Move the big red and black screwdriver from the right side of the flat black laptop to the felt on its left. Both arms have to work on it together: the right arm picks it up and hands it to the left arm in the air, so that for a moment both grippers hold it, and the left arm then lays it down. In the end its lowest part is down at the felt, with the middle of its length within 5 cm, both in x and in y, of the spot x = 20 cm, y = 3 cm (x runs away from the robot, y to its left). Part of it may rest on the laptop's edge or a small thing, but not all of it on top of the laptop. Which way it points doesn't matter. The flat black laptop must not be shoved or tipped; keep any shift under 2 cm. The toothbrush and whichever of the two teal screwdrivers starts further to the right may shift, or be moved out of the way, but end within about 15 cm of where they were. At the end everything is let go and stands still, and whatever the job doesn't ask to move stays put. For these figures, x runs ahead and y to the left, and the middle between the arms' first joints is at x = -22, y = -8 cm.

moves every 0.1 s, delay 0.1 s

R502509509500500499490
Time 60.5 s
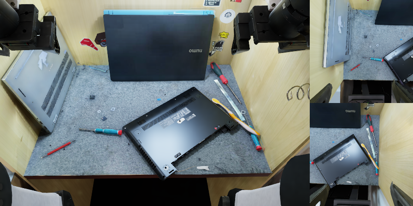C550 R553568340495587549600503505092 L442567340495587549600502508092

R504518519499499499490
R507527526498499498485
R507531528497499498489
R507532528497499497495
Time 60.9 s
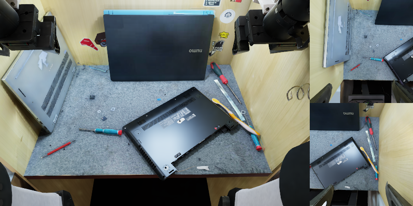C550 R555574347495587549600503505075 L442567340495587549600502508092

R505522519498498497500
R505523519498498497489
R505525524498497497489
R506531528497497496495
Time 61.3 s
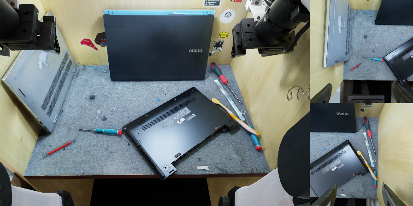C550 R557582355497588548600501505064 L442567340495587549600502508092

R504526520497497497500
R504525519497497497489
R505525523498497496489
R506531527498497496495
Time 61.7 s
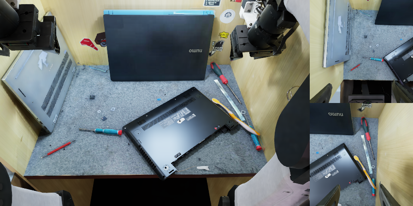C550 R559590363498589546600499506054 L442567340495587549600502508092

R503527519497497497500
R503526518497497497493
R504526522498497496493
R505533527497497495500
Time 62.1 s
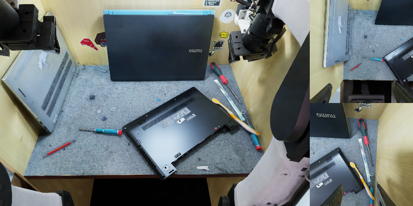C550 R561599371500589545600497507047 L442567340495587549600502508092

R503526519497497496500
R504525520498497496500
R505523524499497495500
R506530528498496495500
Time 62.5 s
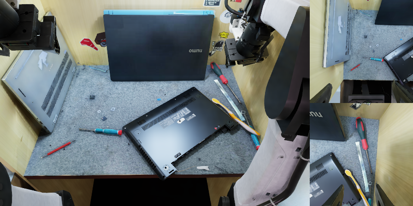C550 R563609378502591542599494509045 L442567340495587549600502508092

R504521523499497496500
R505517524501497496500
R506514527503497496500
R505517528502497496500
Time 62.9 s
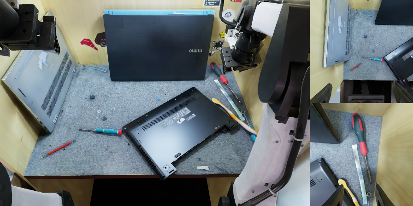C550 R565619384503592539599492510045 L442567340495587549600502508092

R504519522501498497500
R503511518501498497500
R502506516502498498500
R502504516503498498500
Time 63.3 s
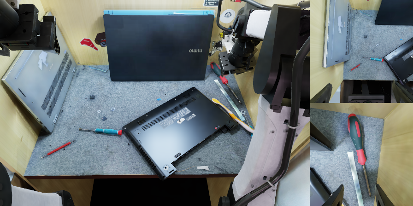C550 R566627388504593537599491511045 L442567340495587549600502508092

R502504516503498498500
R502504514502498498500
R502504513502498498500
R502503514503499498500
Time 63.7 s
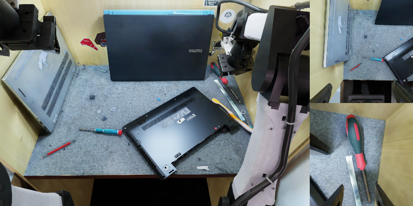C550 R566630390504593538599491512045 L442567340495587549600502508092

R502503514503499499500
R502503512
R502500511
R502497510
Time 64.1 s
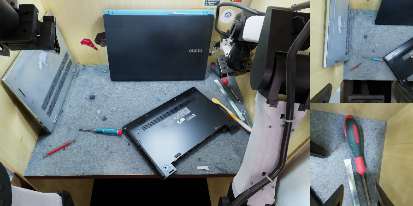C550 R567632391504592538599490512045 L442567340495587549600502508092

R502495510502499499500
R502495510
R502496509
R501497507
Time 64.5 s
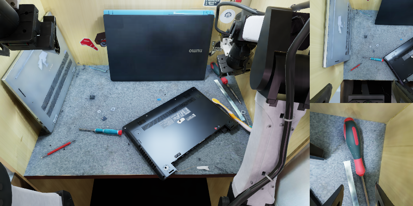C550 R567632392505592539599490512045 L442567340495587549600502508092

R501498506
R501498506
R501498506
R501498506
R501498506
R501498505
R501498504
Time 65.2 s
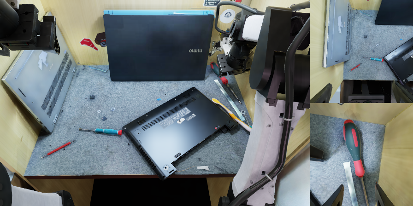C550 R567632393505592539599490512045 L442567340495587549600502508092

R500498503
hold
hold
hold
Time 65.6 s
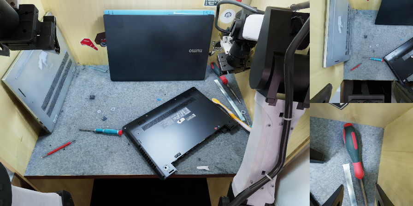C550 R567631394505592540599490512045 L442567340495587549600502508092

hold
R500509503500499499494
R500516506500498499494
R500520508
R499519506
R499511505
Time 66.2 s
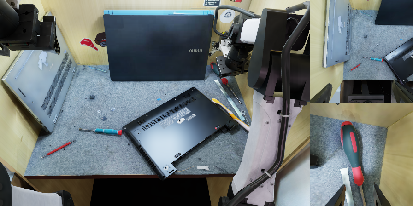C550 R567637396505592539598489514040 L442567340495587549600502508092

R499507505
R499506504
R499508503
R498510502
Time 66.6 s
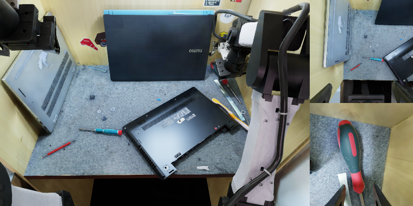C550 R568639397505592539598489514040 L442567340495587549600502508092

R498511500
R498512499
R497510498
R497508497
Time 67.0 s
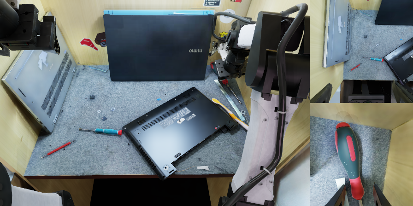C550 R568641398505591540598489514040 L442567340495587549600502508092

R497506496
R497506496
R497506496
R497506496
R497506496
R497506496
R497506495
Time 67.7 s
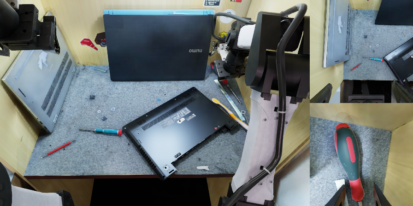C550 R568641399505591541598488514040 L442567340495587549600502508092

R498506495
R498507495
R498506495
R498506495
R497508493
R497510492
R497508493
R498503496
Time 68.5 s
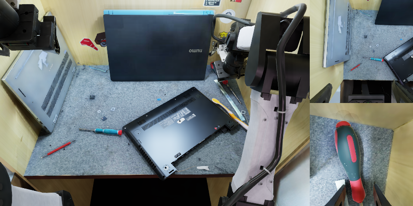C550 R568642398505591541598488514040 L442567340495587549600502508092

R499502497
R499502498
R498502498
R499502498
R499501498
R498502498
R498502498
R498501498
R498501498
R499501498
R499502498
R498502498
R499501498
R499501498499499501460
R499501498499499501460
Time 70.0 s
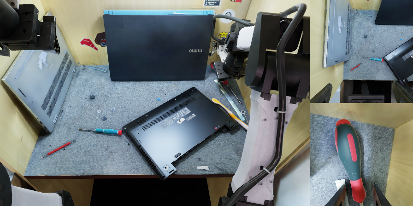C550 R568642398505591540598488514029 L442567340495587549600502508092

R499501499500500500483
R499501499500500501483
R499501498500500501483
R498489499502500501490 L506504504500499498500
R499477500505500500490 L511508507501499497500
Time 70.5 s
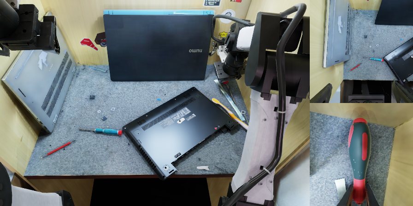C550 R568642398505591540598488514018 L443567340495587549600501508092

R497466491506499501490 L517513511501498495494
R496455482507499501490 L520515511501497494494
R496446478509499501490 L521513510502497494500
R495447473508498503490 L520512509502496493500
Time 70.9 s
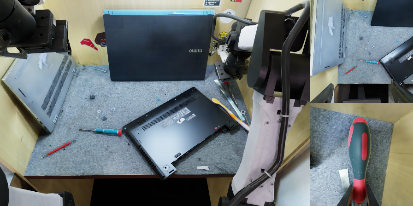C550 R567636393506590542598487514018 L449572345499587549600496508086

R493456467505497506490 L519510509503496493500
R492464462502497507490 L520510509503496493500
R495473472502498506490 L516506505502497494500
R489474474502497509490 L516507505502497494493
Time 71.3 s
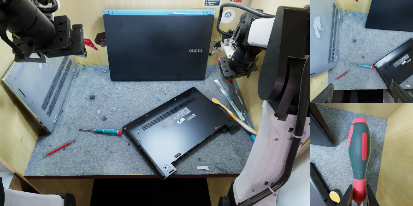C550 R565626384502590543598490516018 L454576348503586550599491510086

R481473471501495512490 L517508509503497493493
R476471465501494514490 L521511510502497492500
R481474478504496511490 L515507505501497494500
R475477483503495513490 L517509507501497493500
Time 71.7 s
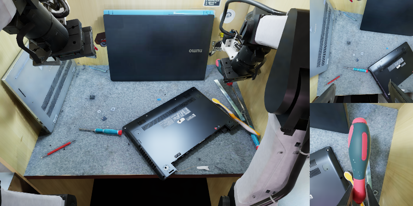C550 R560621375492591540598500520018 L459580352506585552598485512080

R467482482500493517490 L520512511502497492500
R465484482499493517490 L521513510502497492500
R460481487501493519490 L522515511501496490494
R453480489501492520490 L523517513501496489494
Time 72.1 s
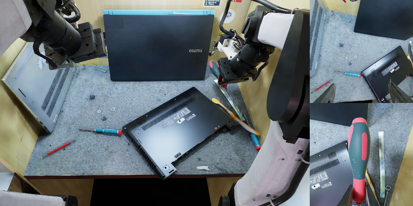C550 R554619369479591535596513524018 L464583356510583555597478514078

R456481491501493519490 L521516511500497490500
R454480493501493520490 L522519511499497490500
R452480494500493522490 L523519514500496489500
R456481495500494520490 L520517511499496490500
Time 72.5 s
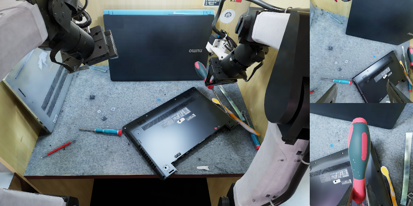C550 R542618366462588529591529531018 L470587361517579559594469516074

R454482497499494521490 L520518510499496489494
R452484498498493522490 L521518513500496488494
R457486499498494520490 L519516510499497490500
R455487499497494522490 L518518509498497489500
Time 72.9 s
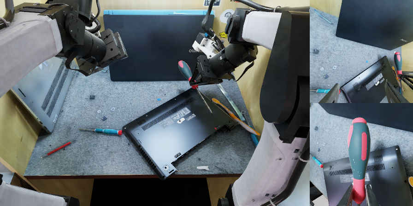C550 R529616365446581523582544537018 L476592366522576562589459518069

R452485499497494523490 L518516511500497488500
R456485500497494521490 L516515509500497490500
R458484501498494521490 L515515506498497490493
R462484503498495520490 L513512506499497491493
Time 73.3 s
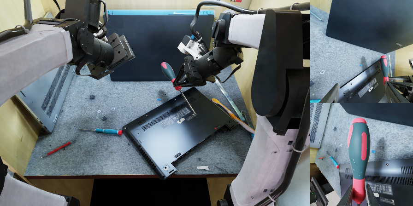C550 R516617364433572515571558539018 L480596370528571564584449520067

R465484502498496519490 L512511506499498491500
R468484501499496517490 L511511504499499493500
R476484501499497514490 L509509502499499495500
R480484501499498513490 L507507501499500496500
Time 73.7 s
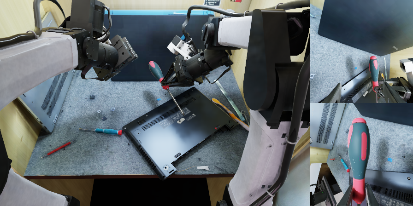C550 R508617364424564509562568540018 L483598373531568566579443522062

R482485502499498511490 L506506502499500496500
R482486502500498511490 L505506502499500497500
R483486502500498511490 L505507501499500497500
R484486501500498510490 L505506501
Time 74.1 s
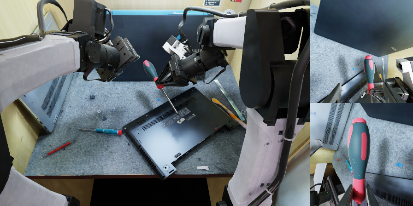C550 R504616364420559507557572540018 L484599374533567567577440523062

R484487501499498510490 L505506501499500497500
R485487501500498510490 L505505501
R488487501500499509490 L504505500
R491486501501499507490 L504504500
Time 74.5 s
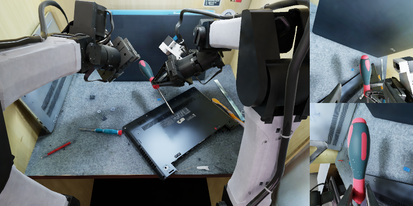C550 R501616364417556505553575540018 L484600374534566567575438523062

R493487500500499506490 L504504500
R493487500501499506490 L503504500
R494487501501499506490 L504503499
R494488500501499506490 L504503499
R494488500501499506490 L503503499
R494488500501499506490 L503503500
R494488500500499506490 L503503499
R494488500500499506490 L503503499
R495489501501500505490 L503503499
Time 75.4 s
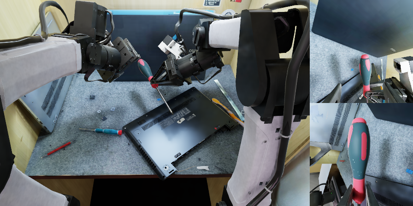C550 R500615364416554505552576540018 L484600374534566567575438524062

R496491500500500504490 L503503499
R496492500500500504490 L503503499
R496492499500500504490 L503503500
R496492499500499504490 L502502500
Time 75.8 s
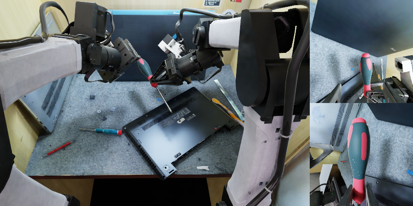C550 R500615364416554505551576540018 L485600374534566567575438523062

R496492499500499503490 L501502500
R496492500501499503490
R496492500501499503490
R497492500501500503490
R497492500501500503490
R497492500501500503490
R497493500500499503490
R497492499500499503490
R497492500501499503490
R497493500501499503490
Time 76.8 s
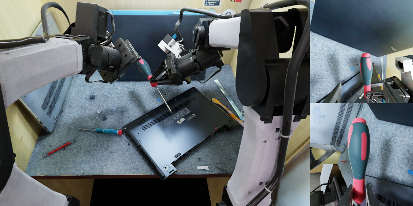C550 R499615364416554505551576540018 L485601374535567566575438523062

R497493500501500503490
R497493500501499503490 L508507505501500496494
R497493500501499503490 L515513509501500493494
R497493500501499503490 L517519508499500492500
R497493499501499503490 L515518505497499493500
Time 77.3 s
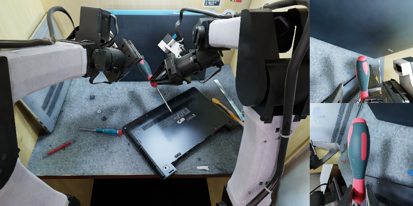C550 R499615364416554505551576540018 L488603377538563568572434520057

R497493499501499503490 L510510503498499494500
R497493500501499503490 L507507504499499495500
R497493500501499503490 L506506505499499496500
R497493500501499503490 L505507505499499496500
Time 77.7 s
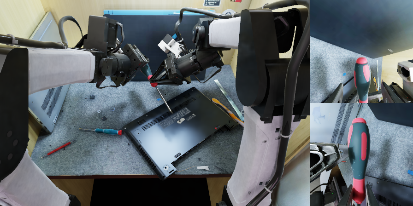C550 R499615364416554505551576540018 L492607379541561568568430521057

R497493499501499503490 L505506505499499497500
R497493500501499503490 L505505505499499497500
R497493500501500503490 L505505505499500497500
R497493500501500503490 L504504505
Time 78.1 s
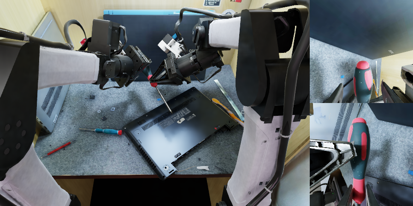C550 R499615364415553505550577540018 L493609380543560568566428522057

R497494499 L503502504500500498460
R497494499 L502499503500499498460
R498494499 L500499501500499499466
R498494499 L498500501499498500470
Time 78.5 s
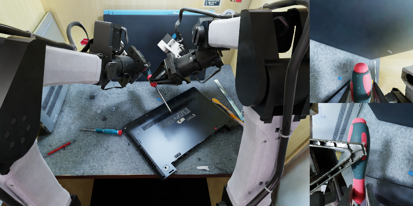C550 R499615365415553505550577540018 L495609381545558568565427521030

R498493499 L498501501499498500471
R498494499 L498500501499498500471
R498494499
R498494499
R498494499
R498494499
R498494499
R498494499
R498494499
R498494499
R499494499
R499494499
